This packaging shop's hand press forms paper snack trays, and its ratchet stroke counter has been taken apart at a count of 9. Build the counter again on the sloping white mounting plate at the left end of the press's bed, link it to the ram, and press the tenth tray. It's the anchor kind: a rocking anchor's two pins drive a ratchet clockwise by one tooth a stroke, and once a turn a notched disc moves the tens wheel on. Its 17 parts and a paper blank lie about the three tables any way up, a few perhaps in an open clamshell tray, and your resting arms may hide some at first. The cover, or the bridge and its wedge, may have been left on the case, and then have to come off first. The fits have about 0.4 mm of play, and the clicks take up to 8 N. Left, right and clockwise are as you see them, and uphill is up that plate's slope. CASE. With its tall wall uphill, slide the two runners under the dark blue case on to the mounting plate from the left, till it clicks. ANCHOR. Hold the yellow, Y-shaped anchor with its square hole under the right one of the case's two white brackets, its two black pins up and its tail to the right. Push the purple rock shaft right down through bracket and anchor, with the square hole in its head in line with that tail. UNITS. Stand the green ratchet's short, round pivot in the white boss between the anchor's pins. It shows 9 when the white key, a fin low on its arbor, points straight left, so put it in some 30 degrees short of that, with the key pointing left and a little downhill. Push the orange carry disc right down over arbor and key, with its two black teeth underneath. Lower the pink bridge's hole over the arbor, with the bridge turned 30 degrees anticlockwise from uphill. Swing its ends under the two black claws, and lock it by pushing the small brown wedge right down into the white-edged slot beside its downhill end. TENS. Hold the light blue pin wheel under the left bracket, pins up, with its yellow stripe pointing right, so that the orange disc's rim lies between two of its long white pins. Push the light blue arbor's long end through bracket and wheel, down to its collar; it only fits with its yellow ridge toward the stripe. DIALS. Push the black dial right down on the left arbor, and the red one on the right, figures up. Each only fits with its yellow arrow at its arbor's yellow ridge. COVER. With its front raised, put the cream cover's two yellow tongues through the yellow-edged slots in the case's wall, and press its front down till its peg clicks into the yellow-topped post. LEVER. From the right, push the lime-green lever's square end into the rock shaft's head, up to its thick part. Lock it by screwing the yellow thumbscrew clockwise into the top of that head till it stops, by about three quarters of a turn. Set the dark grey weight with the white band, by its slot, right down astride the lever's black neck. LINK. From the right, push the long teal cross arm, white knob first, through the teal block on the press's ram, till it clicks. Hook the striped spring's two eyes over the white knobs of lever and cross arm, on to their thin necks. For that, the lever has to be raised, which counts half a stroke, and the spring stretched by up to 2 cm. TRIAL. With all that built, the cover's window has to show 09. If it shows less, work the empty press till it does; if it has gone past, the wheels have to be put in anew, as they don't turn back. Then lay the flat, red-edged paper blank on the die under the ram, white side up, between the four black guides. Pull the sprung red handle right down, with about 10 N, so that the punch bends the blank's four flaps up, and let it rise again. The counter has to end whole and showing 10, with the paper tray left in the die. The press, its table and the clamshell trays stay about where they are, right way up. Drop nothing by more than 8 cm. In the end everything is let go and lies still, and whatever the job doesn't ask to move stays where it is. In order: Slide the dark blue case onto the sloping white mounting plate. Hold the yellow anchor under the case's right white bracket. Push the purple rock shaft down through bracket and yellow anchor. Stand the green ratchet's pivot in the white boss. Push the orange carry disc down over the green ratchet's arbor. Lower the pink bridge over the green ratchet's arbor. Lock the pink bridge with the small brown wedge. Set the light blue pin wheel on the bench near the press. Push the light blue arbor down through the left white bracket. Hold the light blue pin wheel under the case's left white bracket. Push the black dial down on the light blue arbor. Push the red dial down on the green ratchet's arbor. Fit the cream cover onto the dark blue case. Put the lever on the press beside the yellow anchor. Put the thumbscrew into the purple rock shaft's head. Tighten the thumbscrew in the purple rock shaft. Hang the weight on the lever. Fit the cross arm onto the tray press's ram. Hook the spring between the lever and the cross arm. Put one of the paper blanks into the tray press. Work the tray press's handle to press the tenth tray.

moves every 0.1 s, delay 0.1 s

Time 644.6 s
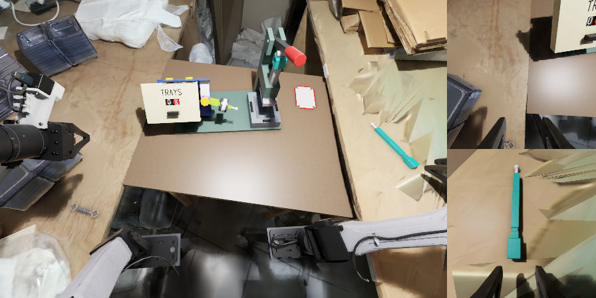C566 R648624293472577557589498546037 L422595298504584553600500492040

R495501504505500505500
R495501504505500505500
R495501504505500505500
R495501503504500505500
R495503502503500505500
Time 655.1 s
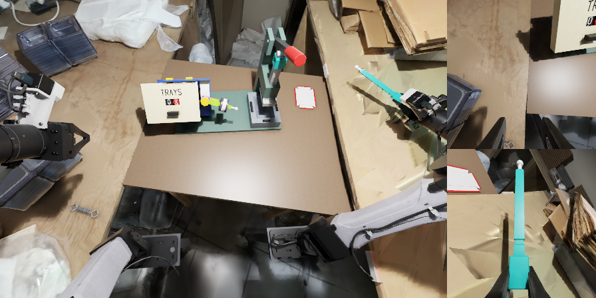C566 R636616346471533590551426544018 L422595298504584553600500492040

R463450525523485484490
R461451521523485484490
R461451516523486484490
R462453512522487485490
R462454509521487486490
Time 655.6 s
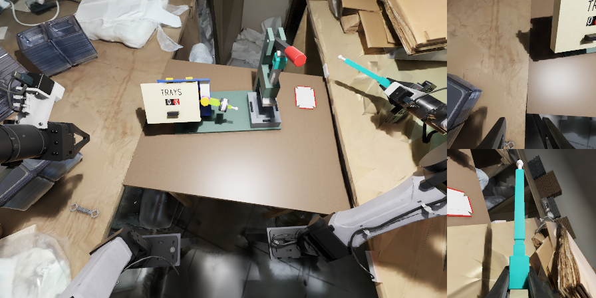C566 R623609355457519588534413535018 L422595298504584553600500492040

R462456507520487486490
R462458505520487486490
R463461502519487487490
R463463500518488487490
R465465498517489488490
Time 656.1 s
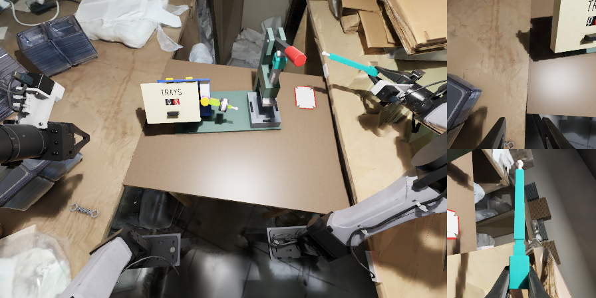C566 R610602358444509583521405524018 L422595298504584553600500492040

R465466497516489488490
R466467496516490488490
R468469495515491489490
R469472494515491489490
R471473493515492489490
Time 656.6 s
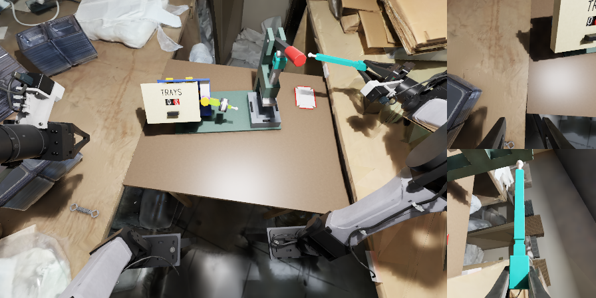C566 R599597359434504575512402515018 L422595298504584553600500492040

R473474493514493489490
R474475492514493489490
R476476493514494490490
R477478493512495491490
R479481495511497492490
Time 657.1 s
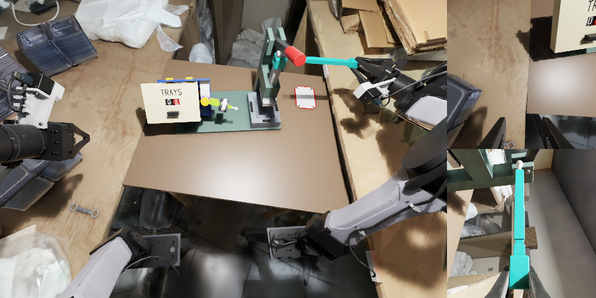C566 R591595358427501568506400507019 L422595298504584553600500492040

R482480497509500493490
R483480496509501493490
R484480497508502494490
R488480497507502495490
R490481498506503495490
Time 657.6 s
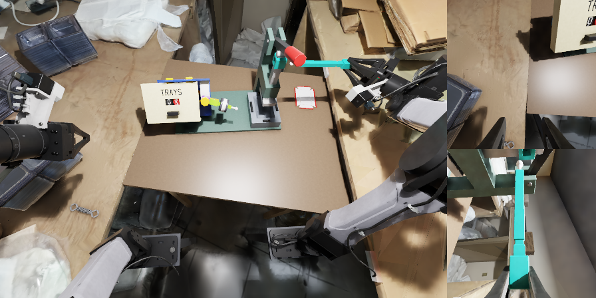C566 R586595357424500565503400503019 L422595298504584553600500492040

R491482499505503496490
R491483498504503497490
R491485497503502497490
R493485498503503497490
R495484498504503497490
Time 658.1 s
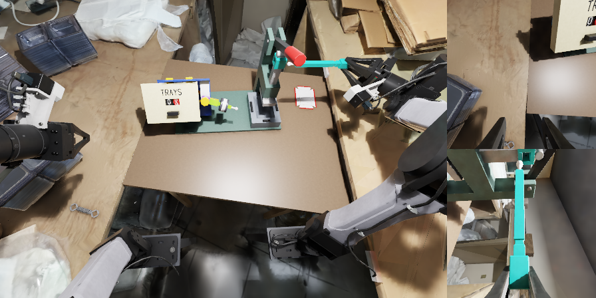C566 R584594357424500564502400503019 L422595298504584553600500492040

R495484498504503497490
R495485498503503497490
R495485498504503497490
R496487499504503497490
R498492501502503498490
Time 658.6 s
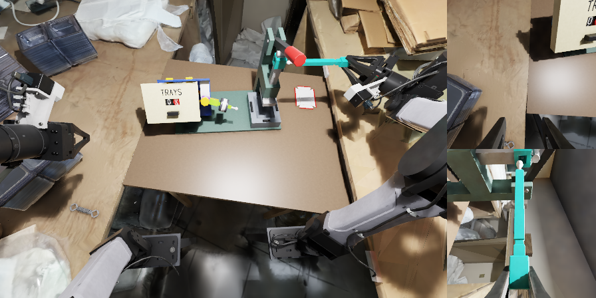C566 R583592356424500565501400501019 L422595298504584553600500492040

R500497502
R502500502
hold
hold
hold
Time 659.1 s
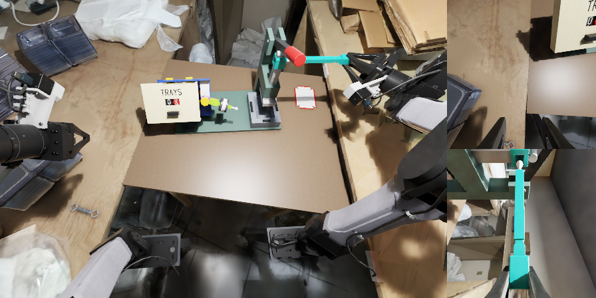C566 R583590356425500566500400500019 L422595298504584553600500492040

hold
R499501499
R498502498499498500490
R497501499499499500490
R496500499
R495497500501500499490
R493496501502500498490
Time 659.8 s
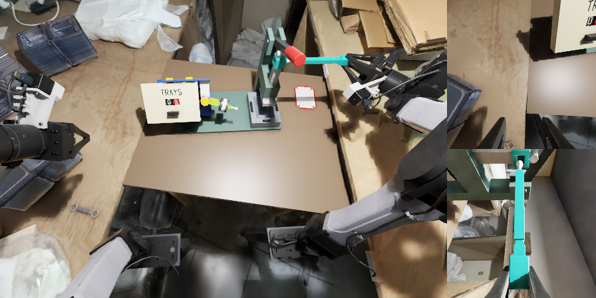C566 R582591356425500566500400501019 L422595298504584553600500492040

R492498500
R492500500
R492501500
R492500500
R492499500
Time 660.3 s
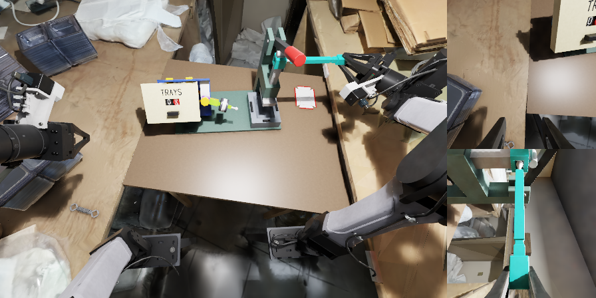C566 R579590356425501566500400501019 L422595298504584553600500492040

R494499499501499499490
R496499499
R497500500
R498500500
hold
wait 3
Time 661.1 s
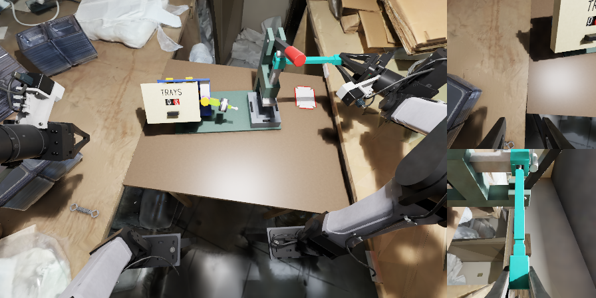C566 R578590355425501566499400500019 L422595298504584553600500492040

R499501501500501500490
R497501501
R495500501
R493499501501501500490
R493498501502501499490
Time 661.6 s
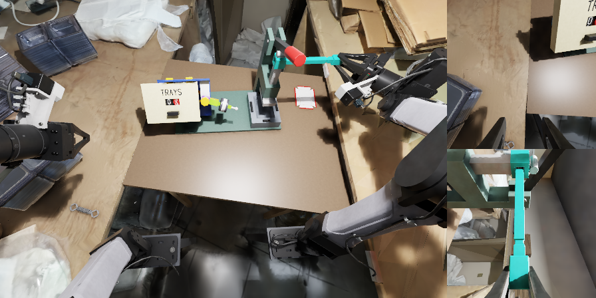C566 R576590355424501565499400501019 L422595298504584553600500492040

R493498501
R493498501
R493499501
R493499500
R495500499
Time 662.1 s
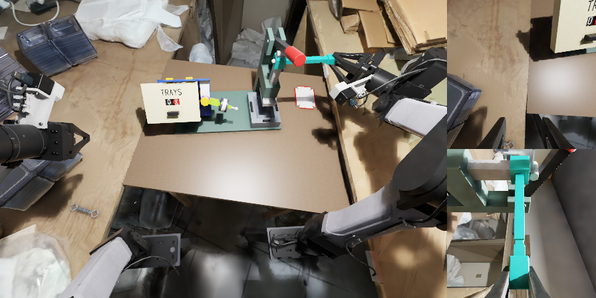C566 R573590355424501565498400500019 L422595298504584553600500492040

R495501499500500501490
R496501500
R497501500
R497501500
R497501500
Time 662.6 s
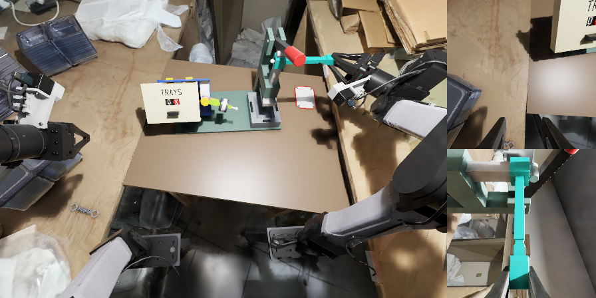C566 R572590355425501566498400499019 L422595298504584553600500492040

R497501500
R497501500
R497500501
R497500501
hold
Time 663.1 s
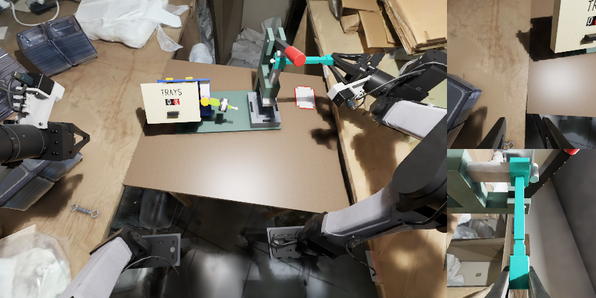C566 R572590355425501566498400499019 L422595298504584553600500492040

hold
hold
R497501500
R494500500499498500490
R491499499
R493499498
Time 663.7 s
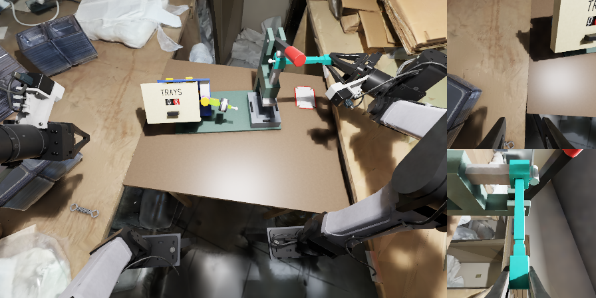C566 R570590355424501565499400499019 L422595298504584553600500492040

R495499498
R495499498
R495499498
R494499497
R494499497
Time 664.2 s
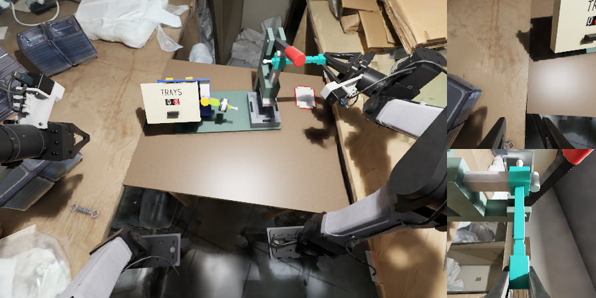C566 R567590356423501564499400500019 L422595298504584553600500492040

R494499497
R493498497
R492498497
R493498497
R493498497
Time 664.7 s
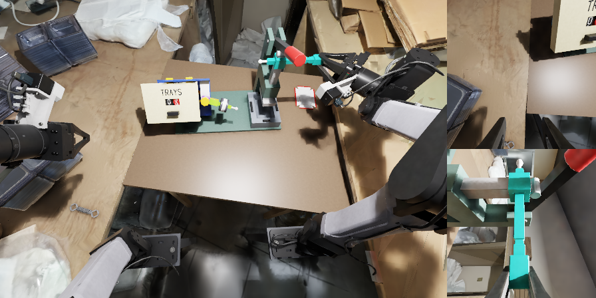C566 R564590355424501565499400501019 L422595298504584553600500492040

R493498497
R493498496
R493499496
R492499496
R492499497
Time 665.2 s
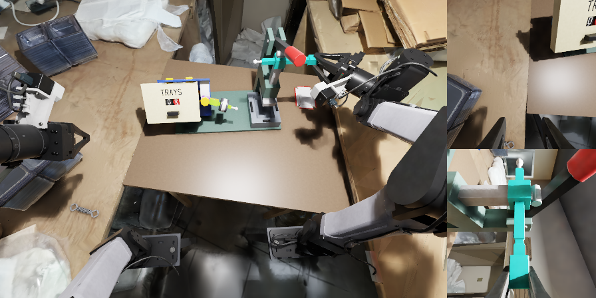C566 R560590355424501565499400501019 L422595298504584553600500492040

R492499497
R492499496
R493499496
R493499496
R492499497
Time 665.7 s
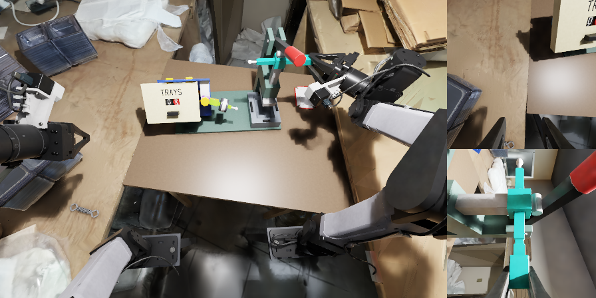C566 R557590355424501565499400501019 L422595298504584553600500492040

R492499497
R492499496
R492499496
R493499496
R492499497
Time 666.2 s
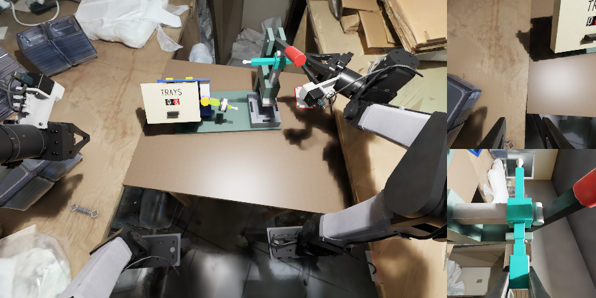C566 R553590355424501565499400501019 L422595298504584553600500492040

R492499496
R492499496
R493499496
R492499496
R492499496
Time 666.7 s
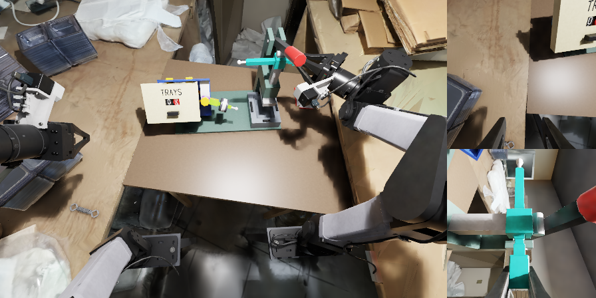C566 R550590354424501565499400501019 L422595298504584553600500492040

R492499496
R492499496
R492500496
R492500496
R492500496
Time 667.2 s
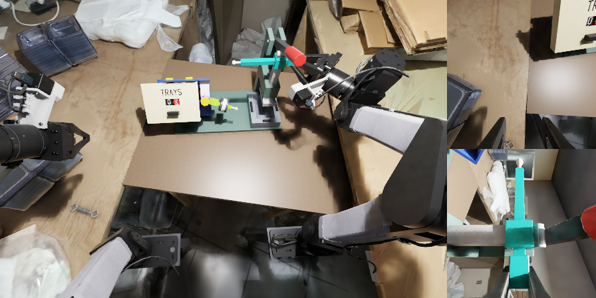C566 R547590354424501565499400501019 L422595298504584553600500492040

R493500496
R494500495
R493501494500498499490
R492501494500497499490
R492501494500496499490
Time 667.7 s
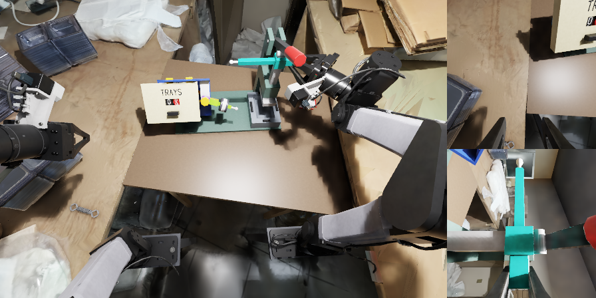C566 R545590354425501566499400501019 L422595298504584553600500492040

R492501494500496499490
R492501494500496499490
R492501494500496499490
R492501494500496499490
R492501494500496499490
R492501494500496499490
R492501494500496499490
R495500496501498499490
R497499497501499500490
R498499498
R499500498
R500502498500499500490
R500501498
R500501498
R500501498
R500501498
R500501498
R500501498
R500501498500499499518
R499501498500499499518
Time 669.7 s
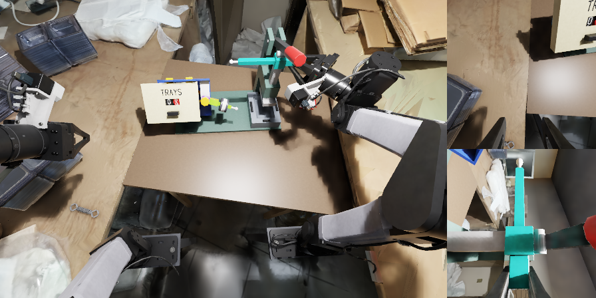C566 R545590354425501567499400501019 L422595298504584553600500492040

R500501498500499499516
R504501500
R506500502
R506500502
R505500502
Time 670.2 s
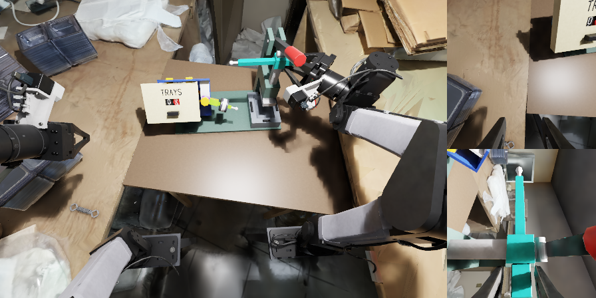C566 R543591353423501564499400501035 L422595298504584553600500492040

R504500502
R504499502
R504499502
R503498502
R503498501
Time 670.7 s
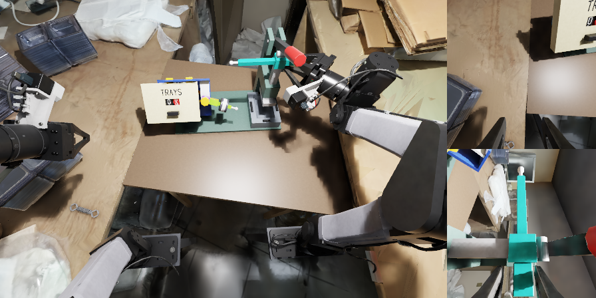C566 R544591353423502564499400501035 L422595298504584553600500492040

R501498501
R501498501
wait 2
R501498499 L496502499500497500493
R502497497502499500500 L492504499499493499493
R506499493500499501500 L488510496497487497500
R510502490498498501500 L483516493494482496500
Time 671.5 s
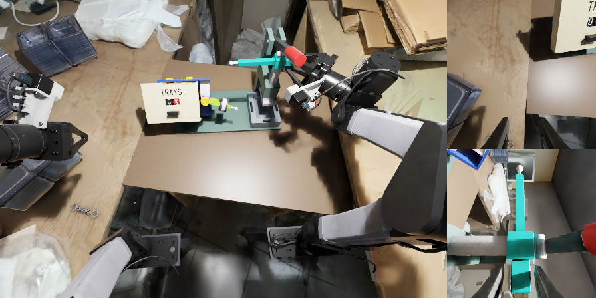C566 R545590353424501565499400501035 L422596297504585553600499494034

R514504485496499503500 L479522490492478494500
R515507480494498504500 L476525488491475494500
R514511481488500507500 L475528486490474493500
R513512484483502510500 L475528485490474493500
R506514487478504514500 L476528484490474494500
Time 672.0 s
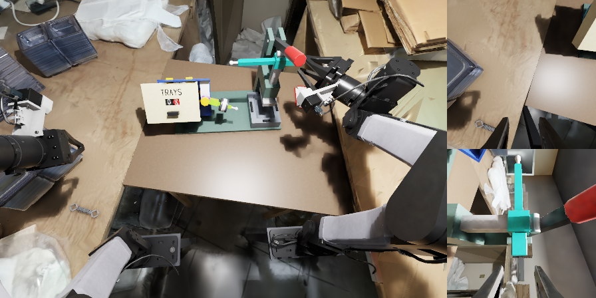C566 R553590349427502569500400503035 L416603293499589545598491520034

R501517489475505516500 L477527484490474495500
R497520490472506518500 L479527482490474495500
R497521492471507518500 L479527481490473495500
R496521492471507518500 L480527479490473495500
R496522492471508518500 L481527478490473495500
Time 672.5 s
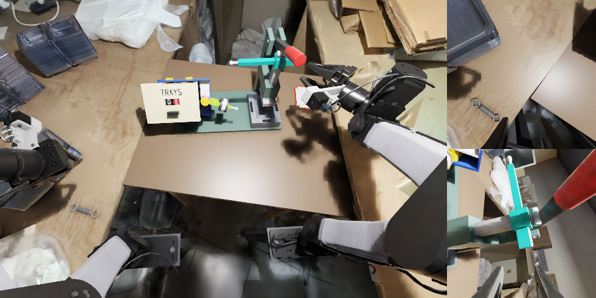C566 R555592345432508572516405526035 L410612286496594533586486550034

R495524490471508518500 L483526477490474496500
R493525489471508518500 L485525477490475496500
R491525487471508518500 L487524477490476496500
R490525486471508517500 L488524476490477497500
R491525484471508517500 L490523477491478497500
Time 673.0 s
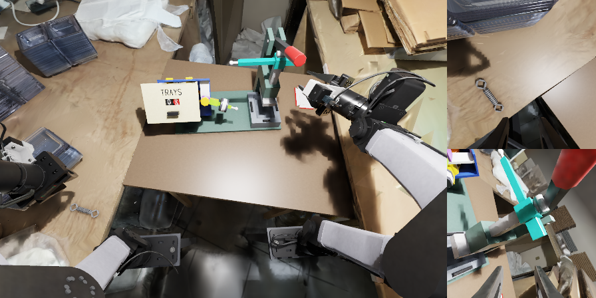C566 R555596342438519576536420549035 L405620278495597522566487574034

R491526484471508517500 L491521477491479497500
R491528482471508516500 L492519478491481498500
R490529481471509516500 L493519478491482498500
R490529479472509516500 L495518479491484498500
R490529477472510515500 L495517480491485498500
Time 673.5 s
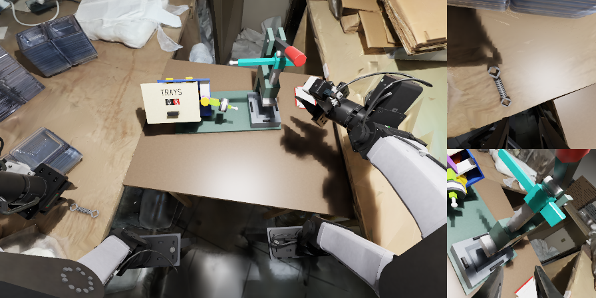C566 R554602337443532576553443563035 L403626272496599513547490588034

R491528477473510515500 L496515481492486498500
R490527476474510514500 L497514482492487498500
R491526476475509513500 L498513483493489498500
R490526476476508512500 L499513484493490498500
R491524478478508511500 L499512485493492498500
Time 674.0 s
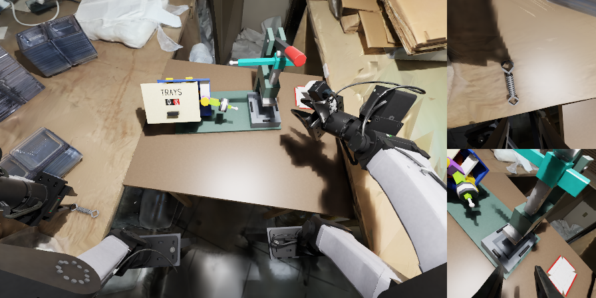C566 R553608329448545573567469567035 L403630267497600508534493594034

R491523479480507510500 L500511486493493498500
R491521480482506509500 L501509488494495498500
R492518482484506509500 L503508489495497498500
R492515486488504507500 L503507490495498498500
R492514487489503506500 L503507490495498499500
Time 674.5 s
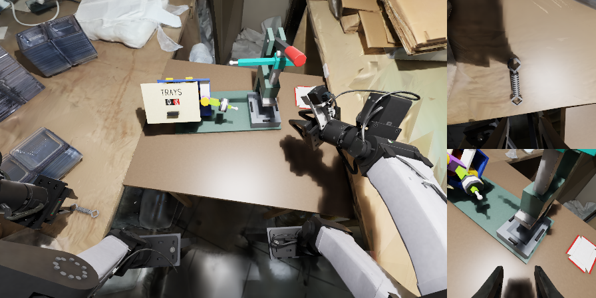C566 R552613323451554569576486564035 L403631266499600506529495596034

R492513488490502506500 L502506491495498499500
R492512490491502505500 L502506491495498499500
R492511490492501505500 L501505491496499499500
R492511490492501505500 L501505491496499499500
R492510491493501505500 L501505492496499499500
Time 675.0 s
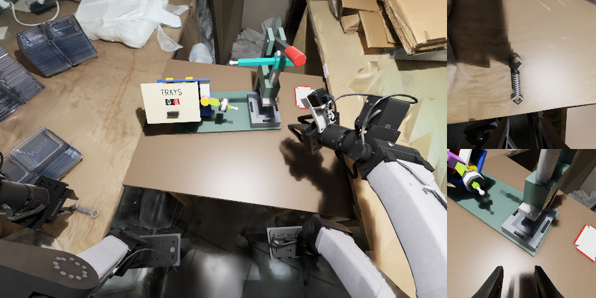C566 R552614320452557567578493562035 L403632265499600505528496596034

R492510492494501504500 L501504495497500499500
R492507494496500504500 L501502497
R492505497498498503500
R492505498498498503500
R492505498498498503500
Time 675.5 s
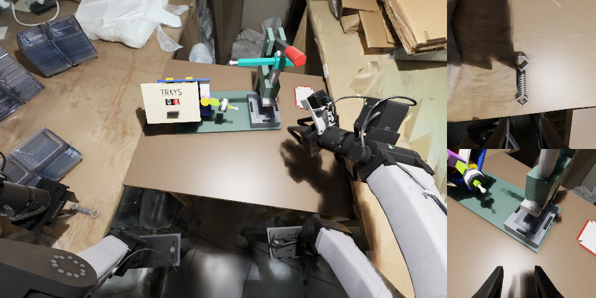C566 R551615318453559566579496561035 L403633263499600502527498596034

R492505498498498503500
R493505498498498503500
R493505498498498503500
R493505498498498503500
R494505498498498503500
R495503499499499503500
R496502500
R497500500
R498499502
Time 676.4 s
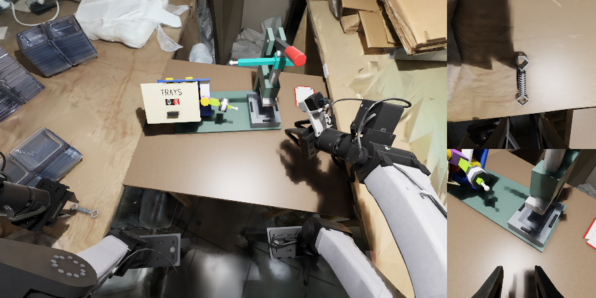C566 R550617317451559564579499561035 L403633263499600502527498596034

R500498502
R500498503
R501498503
R501498502
R501498502
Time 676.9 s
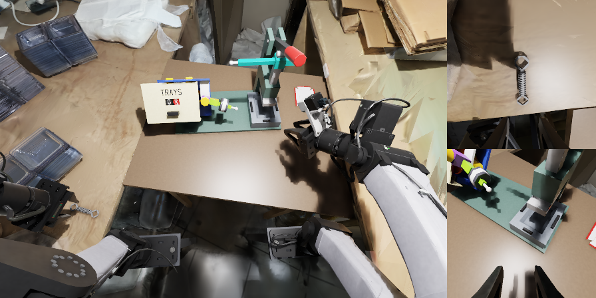C566 R549617317450559564579500562035 L403633263499600502527498596034

R501499501
hold
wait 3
L496503503501499502500
L493505505502499503500
L492511504502498503500
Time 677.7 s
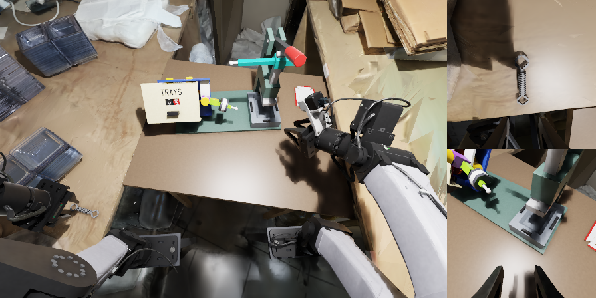C566 R549616318450558564579499562035 L403633263499600502527498596034

L492515505502498503500
L494520503501498502500
L496521503
L496519503500498501500
L496517503
